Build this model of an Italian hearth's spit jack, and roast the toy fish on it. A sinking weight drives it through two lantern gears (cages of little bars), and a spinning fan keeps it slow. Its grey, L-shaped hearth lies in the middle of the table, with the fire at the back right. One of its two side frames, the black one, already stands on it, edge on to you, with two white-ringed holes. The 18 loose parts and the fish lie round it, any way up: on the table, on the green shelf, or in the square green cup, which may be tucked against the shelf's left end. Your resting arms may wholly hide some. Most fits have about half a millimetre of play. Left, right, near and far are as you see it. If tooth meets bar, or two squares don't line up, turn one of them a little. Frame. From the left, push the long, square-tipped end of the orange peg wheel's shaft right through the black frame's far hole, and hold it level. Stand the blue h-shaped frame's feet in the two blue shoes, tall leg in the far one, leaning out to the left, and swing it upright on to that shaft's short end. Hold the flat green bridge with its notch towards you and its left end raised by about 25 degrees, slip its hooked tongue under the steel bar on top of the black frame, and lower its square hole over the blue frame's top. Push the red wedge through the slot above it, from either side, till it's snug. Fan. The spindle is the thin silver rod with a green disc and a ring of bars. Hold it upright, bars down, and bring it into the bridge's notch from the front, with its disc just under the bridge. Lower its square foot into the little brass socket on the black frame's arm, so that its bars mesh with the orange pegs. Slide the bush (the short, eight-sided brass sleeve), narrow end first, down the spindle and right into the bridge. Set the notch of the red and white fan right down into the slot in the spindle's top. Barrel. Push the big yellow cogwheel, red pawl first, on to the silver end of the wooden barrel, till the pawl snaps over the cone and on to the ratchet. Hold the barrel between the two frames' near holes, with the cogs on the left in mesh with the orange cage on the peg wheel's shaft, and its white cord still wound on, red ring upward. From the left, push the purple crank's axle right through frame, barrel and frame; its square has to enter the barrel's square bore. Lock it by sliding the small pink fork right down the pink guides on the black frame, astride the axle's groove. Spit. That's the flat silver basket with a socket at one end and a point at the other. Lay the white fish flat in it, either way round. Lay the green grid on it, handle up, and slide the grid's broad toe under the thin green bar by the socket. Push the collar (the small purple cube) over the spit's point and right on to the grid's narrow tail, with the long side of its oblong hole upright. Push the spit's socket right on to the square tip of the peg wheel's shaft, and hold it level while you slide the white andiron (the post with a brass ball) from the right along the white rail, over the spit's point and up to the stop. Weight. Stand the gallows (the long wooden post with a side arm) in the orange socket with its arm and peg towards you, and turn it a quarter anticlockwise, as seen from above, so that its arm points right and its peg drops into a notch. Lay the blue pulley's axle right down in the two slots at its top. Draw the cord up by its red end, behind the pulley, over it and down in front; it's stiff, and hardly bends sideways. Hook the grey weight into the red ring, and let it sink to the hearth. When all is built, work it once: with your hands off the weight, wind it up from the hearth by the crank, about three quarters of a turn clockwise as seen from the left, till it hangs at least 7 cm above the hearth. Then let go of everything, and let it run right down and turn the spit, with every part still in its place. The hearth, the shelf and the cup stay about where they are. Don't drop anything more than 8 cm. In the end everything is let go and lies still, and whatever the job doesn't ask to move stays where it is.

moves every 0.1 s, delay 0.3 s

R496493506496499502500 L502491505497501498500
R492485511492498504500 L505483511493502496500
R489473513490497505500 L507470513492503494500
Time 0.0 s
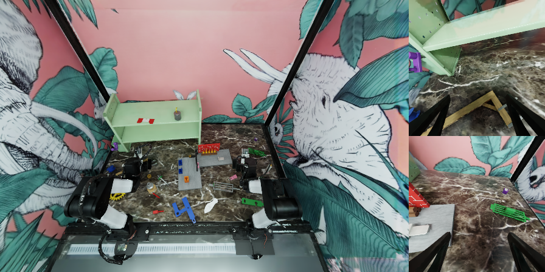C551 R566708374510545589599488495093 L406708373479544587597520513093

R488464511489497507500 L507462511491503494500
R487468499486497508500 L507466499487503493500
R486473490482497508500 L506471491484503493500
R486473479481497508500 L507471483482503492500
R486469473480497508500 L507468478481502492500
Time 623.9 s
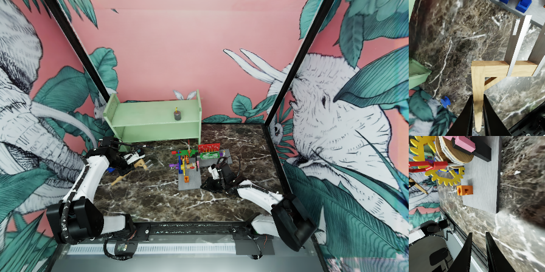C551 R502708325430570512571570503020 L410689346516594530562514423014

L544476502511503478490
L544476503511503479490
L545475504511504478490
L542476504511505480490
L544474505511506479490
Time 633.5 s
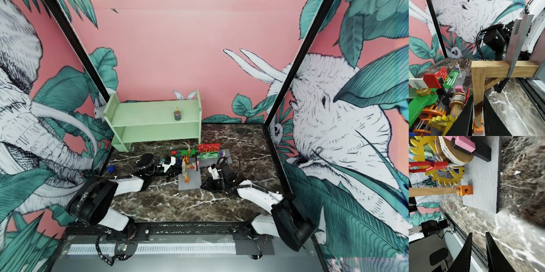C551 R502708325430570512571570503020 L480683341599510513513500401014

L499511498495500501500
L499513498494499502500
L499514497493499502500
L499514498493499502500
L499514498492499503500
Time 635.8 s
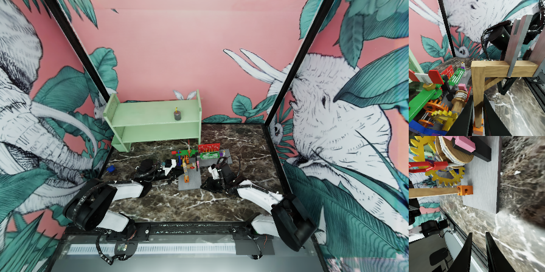C551 R502708325430570512571570503020 L481684341595509529529502404014

L498502502497480499500
L498502502497481499500
L498502502497481499500
L498503501497482499500
L497503501497482499500
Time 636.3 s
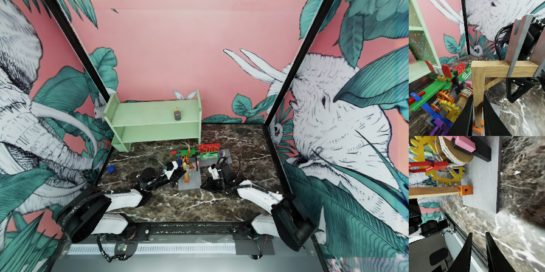C551 R502708325430570512571570503020 L481684342585510552552502415014

L497503501497483499500
L497503500497484499500
L497503500497484499500
L497503500497483499500
L497503500498483499500
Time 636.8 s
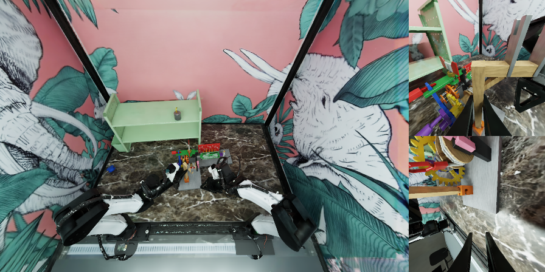C551 R502708325430570512571570503020 L481684342572510569569502428014

L497503501498483499500
L498502502498482499500
L498502502497481499500
L498502502497480499500
L498502502497479499500
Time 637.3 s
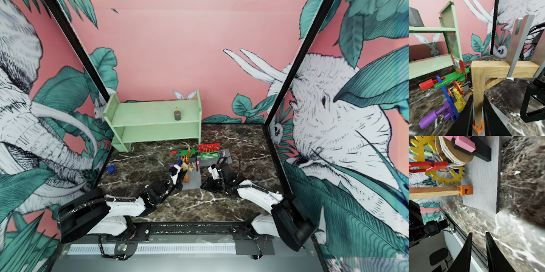C551 R502708325430570512571570503020 L480684342556510582582501443014

L498502501498478499500
L498502501498477499500
L497502501498477499500
L497502501498478499500
L497502500498478499500
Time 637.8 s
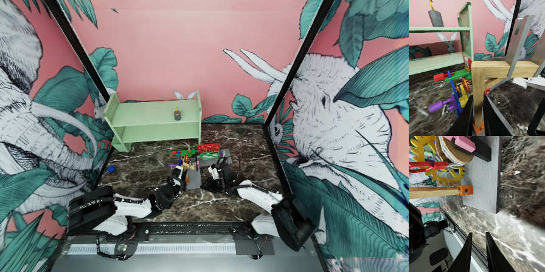C551 R502708325430570512571570503020 L480684342531510594595501468014

L497501500498478499500
L497501500499478499500
L497501499499481498500
L498501499499485498500
L498501499499488498500
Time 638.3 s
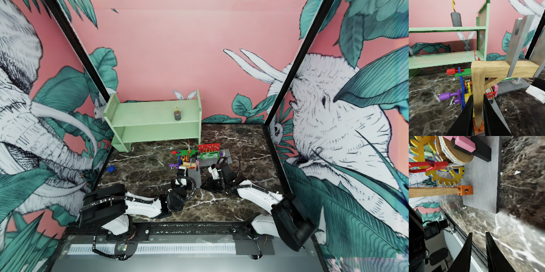C551 R502708325430570512571570503020 L480684343507511599600501492014

L499501498500491499500
L500501498500492499500
L500501498500494499500
L500501498500495499500
L500501498500495499500
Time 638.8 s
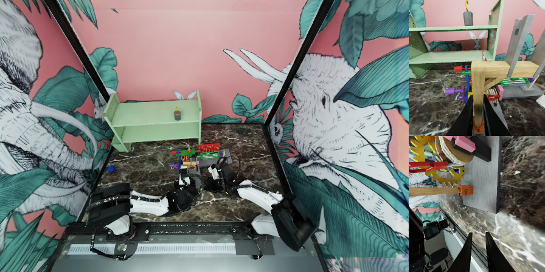C551 R502708325430570512571570503020 L479684343491511599600501509014

L500501498500497499500
L499502499
L499502499
L500502499
L500503499500500499500
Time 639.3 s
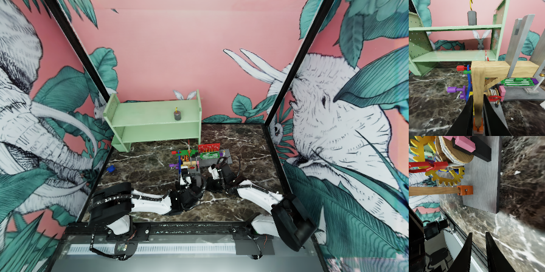C551 R502708325430570512571570503020 L479684343486512598599501514014

L500503499
L500504499500501499500
L500504499
L500504499
L500503499500502500500
L500503499
L501502499
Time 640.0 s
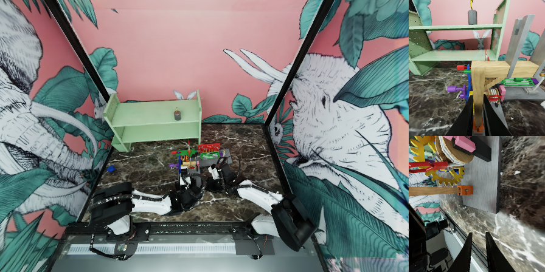C551 R502708325430570512571570503020 L479684343486512598599500514014

hold
hold
hold
L500501500500500500527
L500500500500500500527
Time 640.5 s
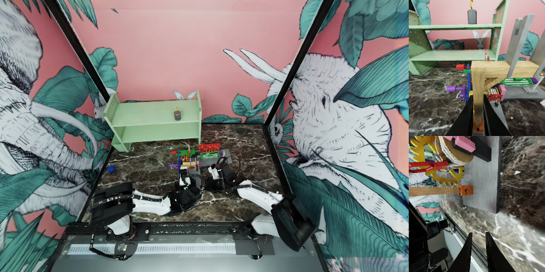C551 R502708325430570512571570503020 L479685343487511599599500513014

L500499492501500501516
L499497485
L498496482
L494495483502497502500
L481488485502496500500
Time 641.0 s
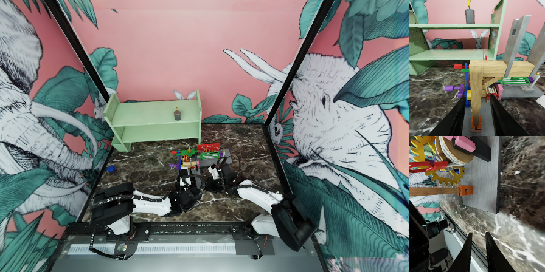C551 R502708325430570512571570503020 L481685342490512599600499510040

L471482485502497499500
L457483494500495498500
L448491502499493499500
L446498509498493501500
L458502509498494502500
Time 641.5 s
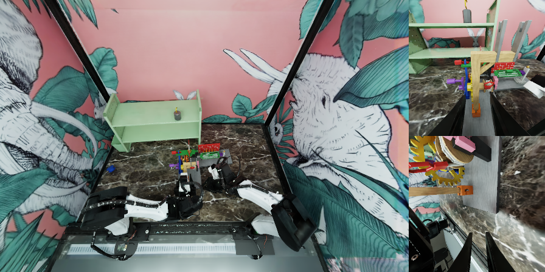C551 R502708325430570512571570503020 L479685334495513599600498506040

L462503512497494501507
L464504516496494500507
L456508520495492500500
L467505514496494500500
L470504514497495499500
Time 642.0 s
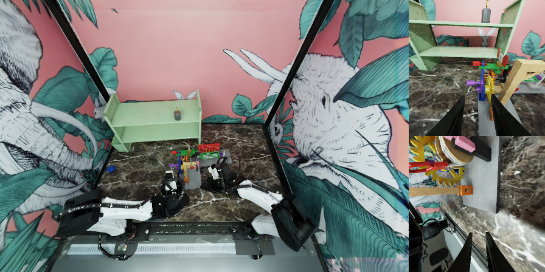C551 R502708325430570512571570503020 L463684337489517598599495512045

L468505516497494499500
L459508520496491499500
L470503515497493498500
L472502514498494498505
L469503515498494498505
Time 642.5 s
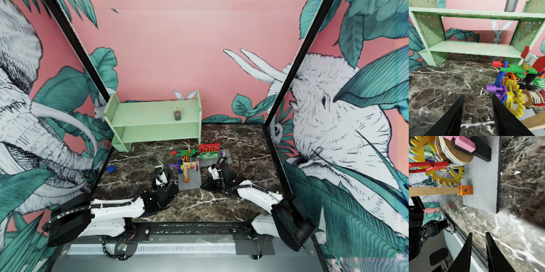C551 R502708325430570512571570503020 L449688343480523595597494522046

L459506518498491498500
L470502514499493498500
L472501513500494498500
L469501513500493498500
L459503515500490498500
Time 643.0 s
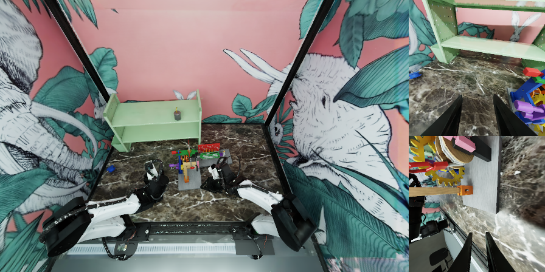C551 R502708325430570512571570503020 L435692350470528591594493533051

L469501511501493499500
L471501511501494499506
L468503511500493500506
L458504512500490500500
L469502509500492500500
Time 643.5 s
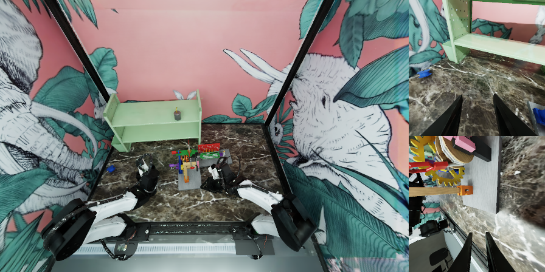C551 R502708325430570512571570503020 L422695354462531587590491543053

L470502507500493500500
L467502507500492500500
L457505507500490500500
L468503505501492501500
L470503503501493501505
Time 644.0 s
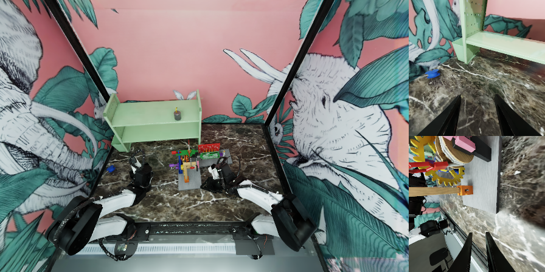C551 R502708325430570512571570503020 L409698357452534581584492553056

L467503503500492501505
L457506502500490500500
L467503502500492501500
L470503501500493501500
L468504501500492501500
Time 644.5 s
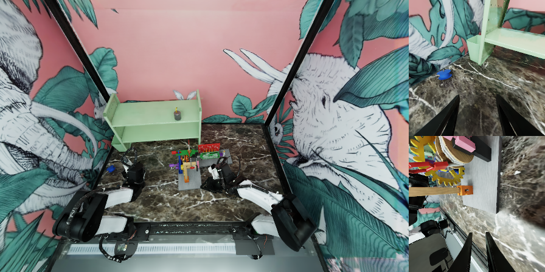C551 R502708325430570512571570503020 L393704357441538572576494565060

L462507499500490500500
L468503500501491501500
L475499502502494501506
L478496503503495501506
L477497503502494501500
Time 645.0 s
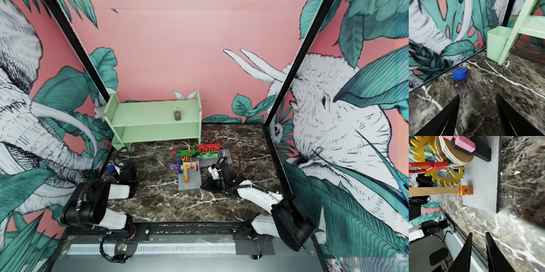C551 R502708325430570512571570503020 L381710355435543563569498573060

L480496503502494501500
L483495504503495502500
L485494504503496502500
L485494503503496502500
L485493503503496502500
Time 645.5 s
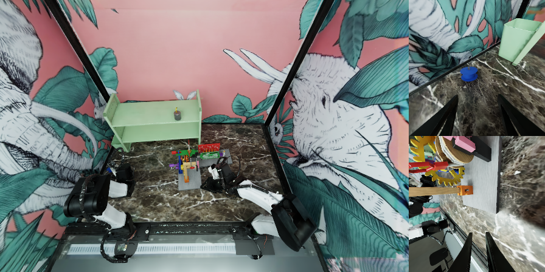C551 R502708325430570512571570503020 L374714353431545557564499577066

L485493504503496502500
L485493504503496502500
L488492504503497502500
L491490505503497502500
L493489505503498502500
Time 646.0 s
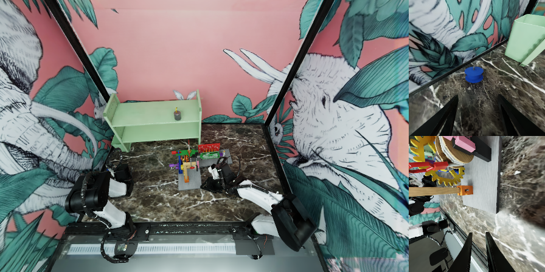C551 R502708325430570512571570503020 L371717352430546554561500579066

L493489505503498503500
L493491504503498502500
L493491503503498502500
L494491503503498502500
L495493502502498502500
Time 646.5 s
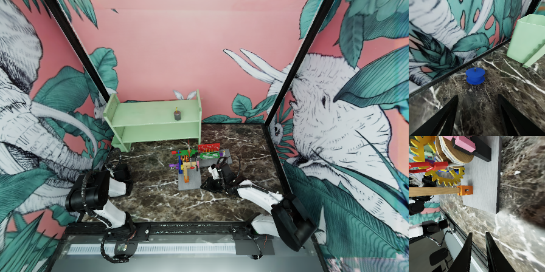C551 R502708325430570512571570503020 L370716353430546554561500579066

L497495501
L497496500
L498498499
L498499499
hold
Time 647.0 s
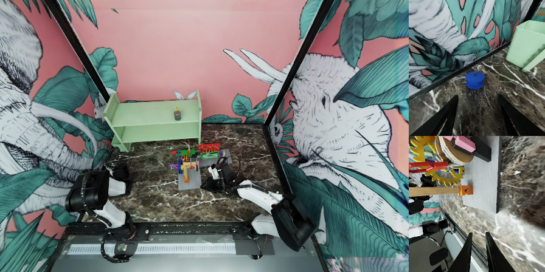C551 R502708325430570512571570503020 L369715354429544554560499580066

hold
hold
hold
L492504505501500500500
L485507509501501501500
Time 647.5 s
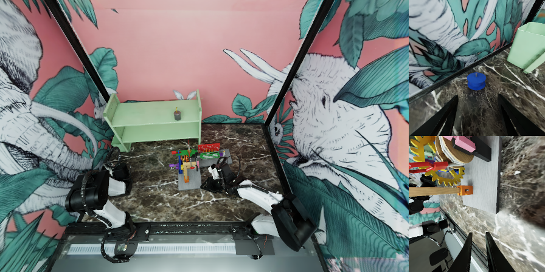C551 R502708325430570512571570503020 L369714353428543554559499581066

L487508509
L490508511501503500500
L492506513502504500500
L490507514502504500500
L493507511501504500500
L497506510501504499500
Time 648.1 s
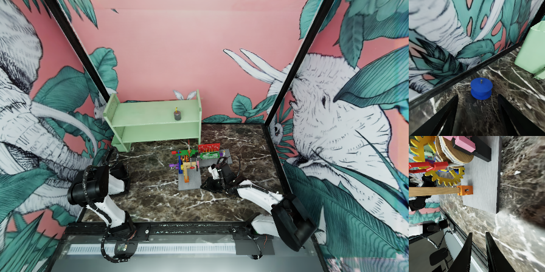C551 R502708325430570512571570503020 L363716355425542552557500582066

L498505510501504499500
L498506510501504499500
L498508509500503499500
L498508508500503499500
L498507508500503498500
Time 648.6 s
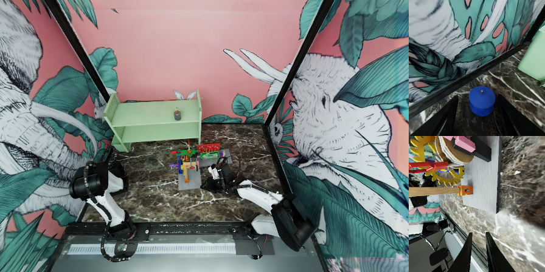C551 R502708325430570512571570503020 L358718358425540553557499582066

L500506506500503498500
L502505504499503498500
L504507502499504498500
L504507502499503498500
L504507501499503498500
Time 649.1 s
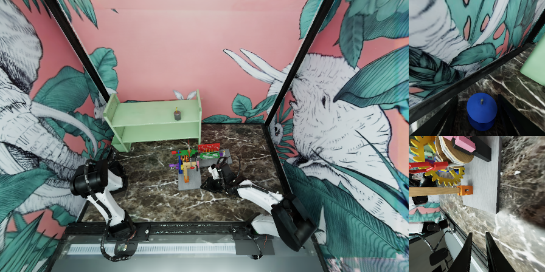C551 R502708325430570512571570503020 L356718360425540553557499582066

L505507501499503498500
L504506501499503499500
L503504500
L502502500
hold
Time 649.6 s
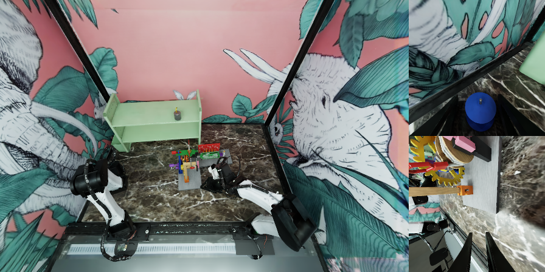C551 R502708325430570512571570503020 L357719361426541554559499581066

L501501498
L501501498
hold
hold
hold
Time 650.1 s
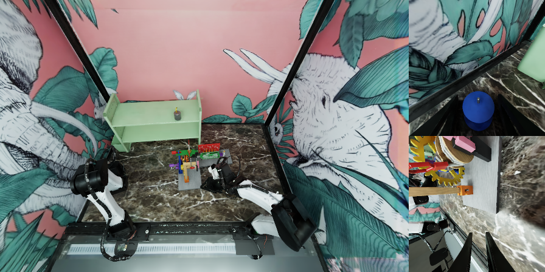C551 R502708325430570512571570503020 L357720361427541555560499580066

L502501500
L503502500
L503502500
L501502499
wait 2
L501500499500499500460
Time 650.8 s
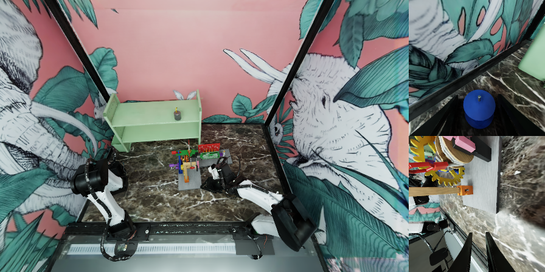C551 R502708325430570512571570503020 L357720361428541555560499580066

L501500499500499500460
L501500499500499500460
L500500499500499500460
L499500499500499500460
L499500500500499500460
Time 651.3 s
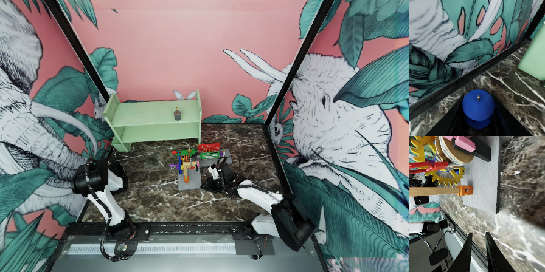C551 R502708325430570512571570503020 L358720360427541555560499580044

L500490501502500500490
L501480502504500501490
L504474500503500501490
L507470499
L508473496500500500490
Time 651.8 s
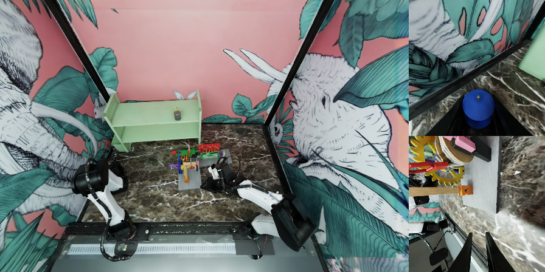C551 R502708325430570512571570503020 L357720360427541554559499580044

L508479493
L505489493497499498490
L503497494497499498490
L502502496497500498490
L501501497
